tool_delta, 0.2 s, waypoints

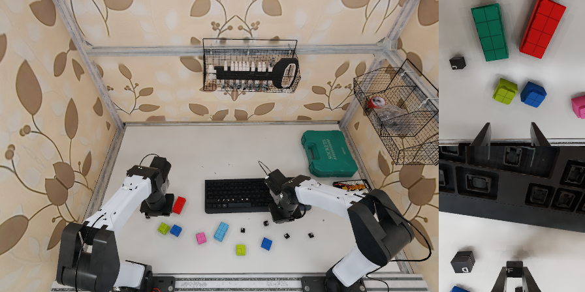R 219 876 348, -1 100 0, 98 1 19, 14. L -210 802 340, 0 100 -1, 100 0 -1, 36. Camera 905, -1 78 63, 100 1 0

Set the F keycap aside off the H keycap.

R496505509499498501486 L500500500500500500499
